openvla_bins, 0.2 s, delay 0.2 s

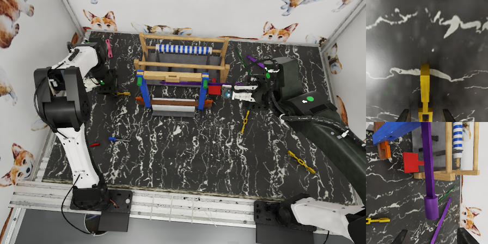R 197 -109 689, -25 -33 91, 5 -94 -33, 45. L -283 -123 908, 8 39 92, -3 -92 39, 32. Camera 801, 1 -40 -92

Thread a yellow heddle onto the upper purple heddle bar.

128 128 128 128 128 128 130 128 128 128 128 128 128 78
